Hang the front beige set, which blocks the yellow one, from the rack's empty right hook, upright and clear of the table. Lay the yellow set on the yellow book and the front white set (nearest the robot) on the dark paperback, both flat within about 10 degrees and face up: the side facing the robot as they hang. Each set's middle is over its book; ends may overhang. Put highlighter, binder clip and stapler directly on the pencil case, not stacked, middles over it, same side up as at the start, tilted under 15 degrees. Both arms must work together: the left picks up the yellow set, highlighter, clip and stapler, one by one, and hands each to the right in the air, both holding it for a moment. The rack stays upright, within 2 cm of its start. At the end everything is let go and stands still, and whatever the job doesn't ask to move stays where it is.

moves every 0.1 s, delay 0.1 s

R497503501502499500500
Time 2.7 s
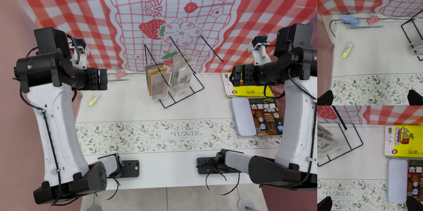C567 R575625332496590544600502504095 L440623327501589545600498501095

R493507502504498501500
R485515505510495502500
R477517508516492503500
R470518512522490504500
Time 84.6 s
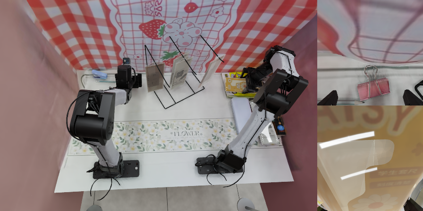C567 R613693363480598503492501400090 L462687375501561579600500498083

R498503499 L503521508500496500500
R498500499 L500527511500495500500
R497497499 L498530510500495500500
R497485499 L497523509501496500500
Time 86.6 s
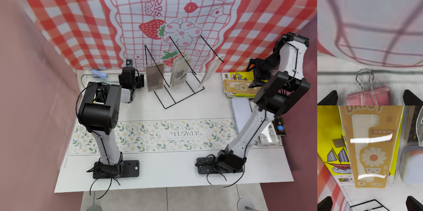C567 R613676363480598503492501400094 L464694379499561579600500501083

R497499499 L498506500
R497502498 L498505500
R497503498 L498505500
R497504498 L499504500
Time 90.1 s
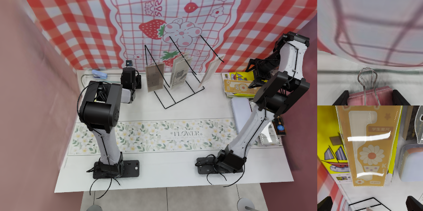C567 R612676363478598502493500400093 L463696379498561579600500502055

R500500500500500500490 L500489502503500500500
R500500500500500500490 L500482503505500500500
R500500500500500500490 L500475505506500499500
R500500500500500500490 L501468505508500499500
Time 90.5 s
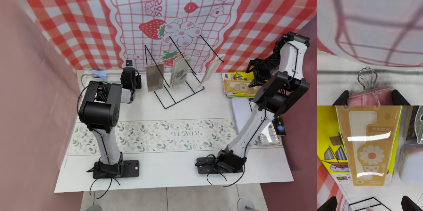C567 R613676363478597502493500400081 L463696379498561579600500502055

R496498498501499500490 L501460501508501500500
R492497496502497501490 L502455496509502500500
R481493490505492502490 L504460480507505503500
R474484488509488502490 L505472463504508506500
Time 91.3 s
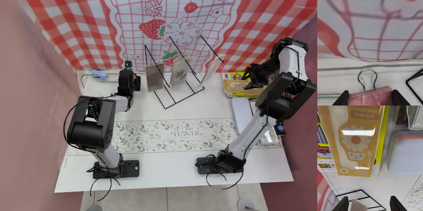C567 R604675355472596502503503400052 L464682369501554584600505496055

R466479490514484503491 L514488454504516511500
R466478490515483503495 L515488454505517511500
R467477490516484503500 L515489456505516511500
R465477490516483503500 L517489456505517512500
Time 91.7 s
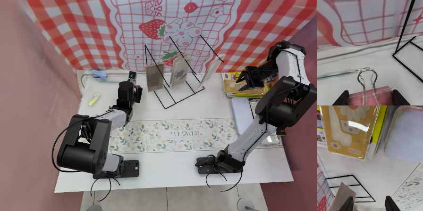C567 R595671350466594505517511402042 L468681355507553584597515483055

R464477489516483503500 L518490456505517512500
R465479489515483503500 L516494458504515512500
R463479487515483504500 L517498457504514513500
R461479486516482504500 L518501457505514514500
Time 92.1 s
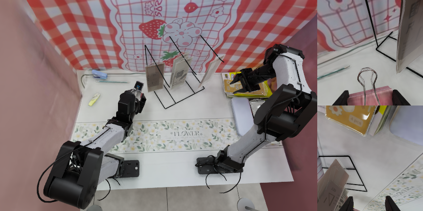C567 R585667345461592509531522407042 L474676343516548586591526469055

R465481488514484504500 L514502463504511513500
R464480487515483504500 L514502469507509514500
R463479485515483505500 L517501474509507514500
R465482485513485505500 L515503478508505513500
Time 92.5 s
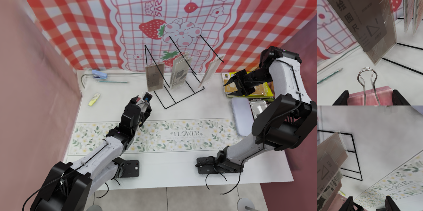C567 R575662340455589511543533416042 L482674332523544587583538459055

R463480484514484505500 L518497486512503512500
R461481482514483506500 L522489493516502510500
R464483482513484505500 L521490496515502509500
R465482482513485506500 L523486498515502507500
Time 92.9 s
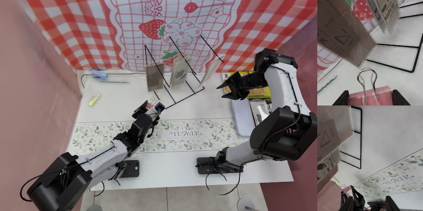C567 R565658335449585513554543427042 L492676326526540588573552455055

R465482482512485506500 L527481499515503506500
R464483481511485506500 L534479498514505505500
R463483480511484506500 L538474499513507503500
R463483479512485507500 L539470499511507501500
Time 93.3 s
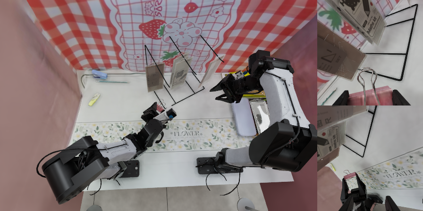C567 R556654330444582513562551440042 L502675325529534590564563456055

R464484479511485507500 L539472497509509501500
R473487484509489506500 L527480497507506501500
R476491488508491505500 L523486497504506502500
R479495490507493504500 L521489497503506502500
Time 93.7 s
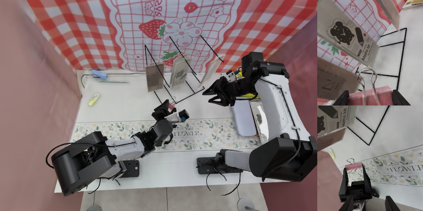C567 R547650325439578511566558453042 L513668324536527589560567456055

R479496491507493504500 L524488497502507501500
R482494494508494504500 L522491496502507501500
R485494496508496504500 L518495495501507502500
R487495497507496503500 L515497495500506503500
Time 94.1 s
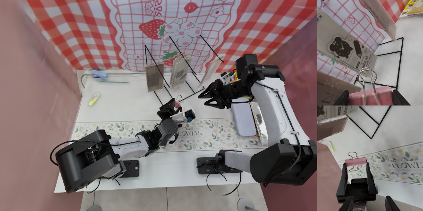C567 R542650322437577508568560458042 L520665324540524588558568455055

R488496498506497503500 L514496496500506502500
R489497500505498503500 L513497497500505502500
R490498500505499503500 L512499496500505502500
R490499499505499503500 L511500496500505502500
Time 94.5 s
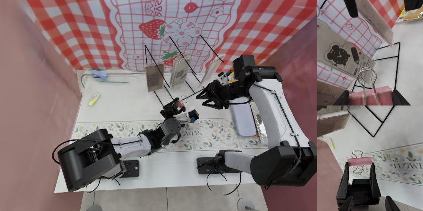C567 R540650321436577507569561460042 L523663324543524587557568454055

R490499499505499503500 L512498496500506502500
R491497500505500503500 L509497496500505501500
R493496500505500502500 L507498496500504501500
R494495500505500502500 L504500496500503502500
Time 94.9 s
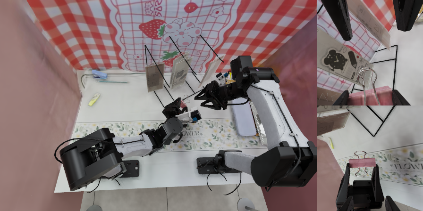C567 R539651321436576507569561461042 L526663324545524586555568452055

R495495500505500502500 L504500497500503502500
R495496499505500502500 L503500497500503502500
R495496499505499502500 L503500497
R495496499505499502500 L503500497
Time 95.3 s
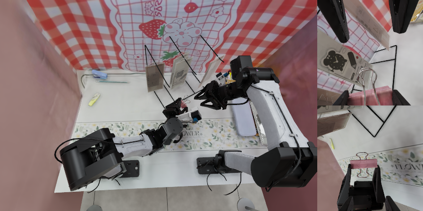C567 R539651321436576508568561461042 L526663324545524586555569452055

R495496499505499502500 L503500497
R495496499505499502500 L503500498
R495496499505499502500 L502500498
R495496499504499502500 L502499498
R495496499504499502500 L501498499
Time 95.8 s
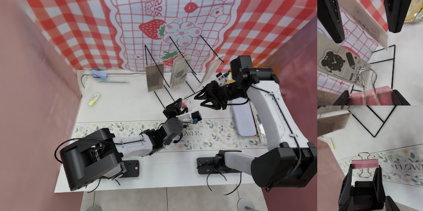C567 R539651321436576508568562461042 L526663323546525585553569451055

R496496499504499502500 L501498499
R496497500503500502500 L501498499
R496497500503500502500 L501497499
R496496500503500502500 L501497499
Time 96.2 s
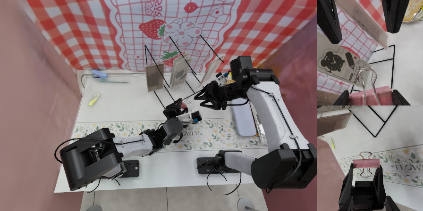C567 R538651321436576508568562462042 L526664323547525585553569451055

R496496500503500502500 L501497499
R496496499503499502500 L501497499
R496497499503499502500 L501497499
R497497499503499502500 L501497499
R497497499503499502500 L501497500
R497497499503499502500 L501497500
R497497499503499502500 L501497500
R495500500503499502500 L501497500
R493502502 L500497500
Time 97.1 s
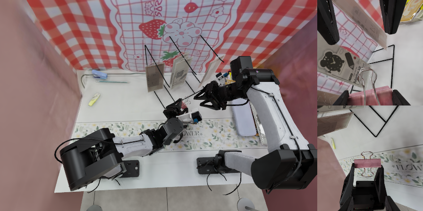C567 R538651321435575509568563462042 L526664323547525585552569451055

R489509505501499501500 L500497500
R487512507500499502500 L500498499
R488512508 L500498500
R490512509 L500498500
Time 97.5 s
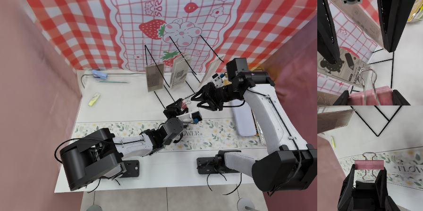C567 R535653321434575508568564464042 L527664323547525585552569450055

R491511509 L500498500
R491511507 L500498500
R492510507 L500498500
R493510507 L500498500
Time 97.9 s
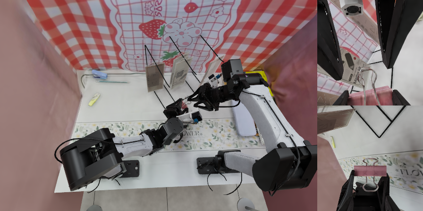C567 R532656322433574508567565465042 L527664323547525585552569450055

R494509507 L500498500
R493510506498501500500 L500498500
R495508505 L499498500
R497507504
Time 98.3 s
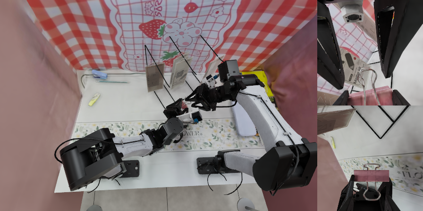C567 R530658322433574508567565465042 L527664323547525585552569451055

R499505504 L499498500
R499505503
R500505503
R500505503
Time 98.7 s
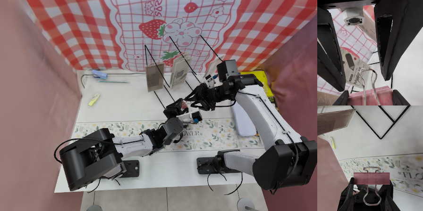C567 R530658323433573508567565464042 L527663323547525585552569451055

R499505502
R500505502
R500505502
R500505502
R499504502
R499504502
R500504502
R500504502
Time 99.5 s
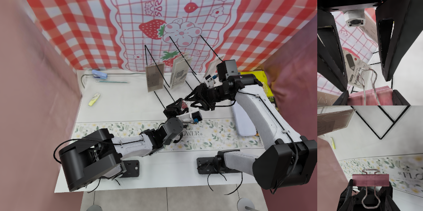C567 R530658323433574508567565464042 L527663323547524585553569451055

R500504502
R500503502
R500503501
R500503501
R500503501
R500503501
R500503501
R500503501
R500502501
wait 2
R500501501500500500495
R500501501500500500495
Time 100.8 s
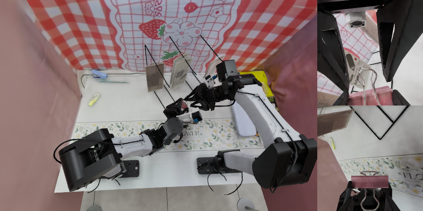C567 R530659323433574508567565463041 L527663323547524585552569451055

R500501501500500500490
R500500500500500500490
R500500500500500500490
R500500500500500500490
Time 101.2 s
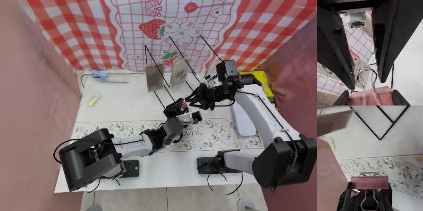C567 R530659323433574508567565463028 L527663323547524585552569451055

R500500500500500500490
R500500500500500500490
R500500500500500500495
R500500500500500500495
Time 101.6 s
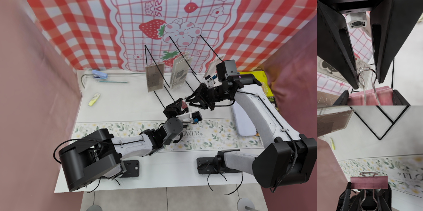C567 R530659323433574508567565463023 L527663323547524585553569451055

R500500500500500500495
R500500500500500500505
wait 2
L500501499499500500528
L500501499499500500528
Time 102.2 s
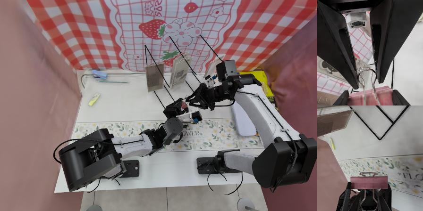C567 R530659323433574507567565463023 L527663323547524585553569451060

L500501500500500500517
hold
hold
hold
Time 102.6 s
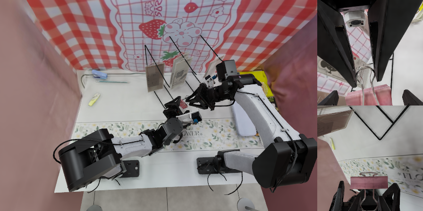C567 R530659323433574507567565463023 L526663323548525584552569450082

L501498501
L501498501
L499497498
L498497495
L491494486499499499500
L485492476
R505501497501498498500 L472494480495496501500
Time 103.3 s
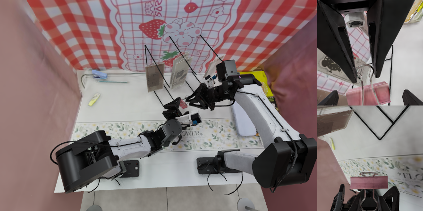C567 R530659323433574507567565463023 L526662320549524584552569450082

R509503494501496497500 L463500488491494503500
R517505490501492494500 L456510502485491507500
R524508485500488491500 L452520510481491509500
R525508485500488490500 L456526513480492511500
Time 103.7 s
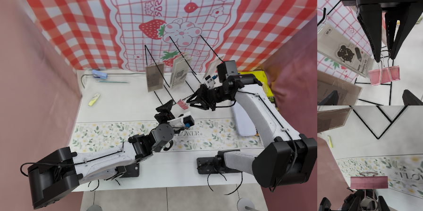C567 R532660322434575506569564467023 L516657316546527584556565448082

R526505486501485490500 L461524512479494510500
R527502486501483490500 L465517510479496508500
R527502487501483490500 L466512510481496506500
R528502486500482489500 L465510509481496505500
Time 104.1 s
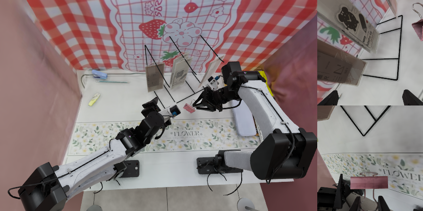C567 R539663320440580499578558476023 L501663322534546582556560443082

R529503484499481489500 L465511509480497505500
R528502485498482490500 L467510508481498505500
R529502485497481490500 L468509508481498505500
R529501485497480491500 L468511507480499505500
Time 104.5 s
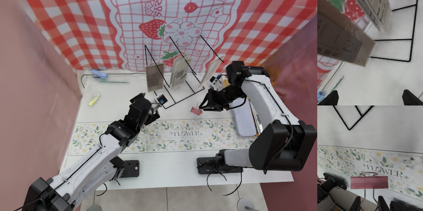C567 R547665318449585490586550489023 L488665327526560576560552439082

R528500487497481491500 L469511507480499505500
R528499486496481491500 L467510508480499505500
R527499486496480491500 L467509507480499505500
R526498486495481492500 L468508507482499505500
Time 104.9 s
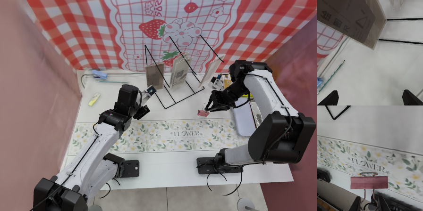C567 R554667317458589482590543503023 L475667332518574565562543435082

R526498486495481492500 L467508507481499504500
R527498486495481492500 L466509507481498504500
R525498486495482492500 L467508507481498504500
R525497486494481492500 L466508506481498504500
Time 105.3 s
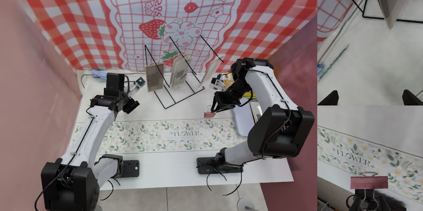C567 R560668316468592476591536518023 L463669337511584553565534432082

R525497486494481491500 L465508506480497504500
R524496487494482492500 L466507505481497503500
R524496486494482491500 L465508505480497503500
R523496486494481491500 L463508503479496503500
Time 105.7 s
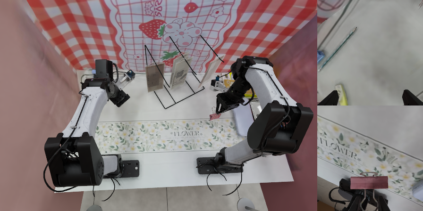C567 R566669315480593471590530533023 L451671342505592539568526432082

R522496486494482492500 L464508503480496503500
R522495486494482491500 L463509502479495504500
R522496486494481491500 L461509500478495505500
R521496486494482491500 L463508500478495505500
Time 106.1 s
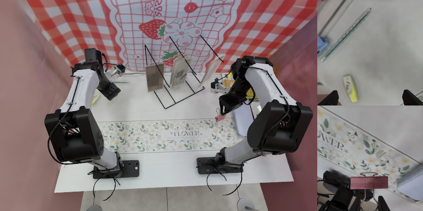C567 R572670314492594468585523547023 L439672347500597525572517432082

R521496486494481491500 L461509498478495505500
R522497485494480490500 L461509496476494504500
R519498486495482491500 L467508494478495503500
R521498486496480490500 L470512492479495503500
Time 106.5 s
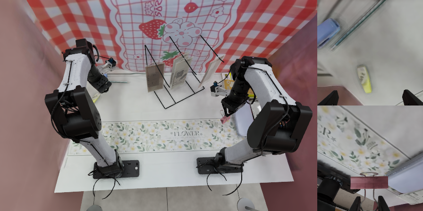C567 R577671313504594466578518559023 L427674353495599510576511435082

R523496487497478488500 L473516488479496503500
R525495487498475487500 L480523486482497502500
R526494488498474486500 L485531486486498501500
R527495490498473485500 L493528483489499500500
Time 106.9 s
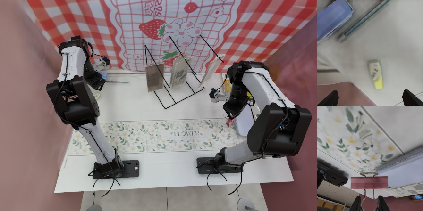C567 R582672311520592467567512574023 L419678355491600498578506438082

R527495491497473485500 L497525486491500499500
R527495491497473485500 L498519488492500499500
R527494492498474485500 L498514490493500499500
R527494493498474484500 L498511489493500499500
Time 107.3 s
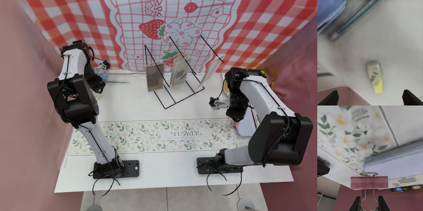C567 R588674308537589474548506588023 L418683354491599496578504438082

R527493494498473484500 L498510488493500499500
R526494495498473483500 L498510488493499499500
R526493496498473483500 L499510487493499499500
R525495497498476484500 L499510487492499499500
